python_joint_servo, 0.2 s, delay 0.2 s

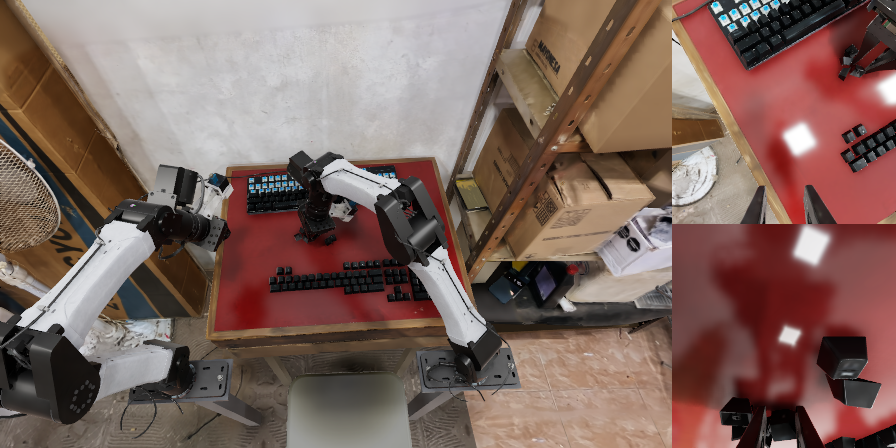R joints 39 138 116 -63 -14 107, 348 31 16, -10 24 -97, -92 -38 0, 22. L joints -14 69 56 -48 7 12, 281 220 154, 43 -23 -87, -46 -89 0, 26. Camera -164 -28 853, 54 -1 -84, -4 -100 -1
right.servo_j([0.689, 2.413, 2.019, -1.096, -0.244, 1.875])
right.gripper.move(0.022)
left.servo_j([-0.246, 1.207, 0.974, -0.842, 0.121, 0.204])
left.gripper.move(0.026)

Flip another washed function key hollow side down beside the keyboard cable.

right.servo_j([0.696, 2.415, 2.026, -1.105, -0.242, 1.876])
right.gripper.move(0.021)
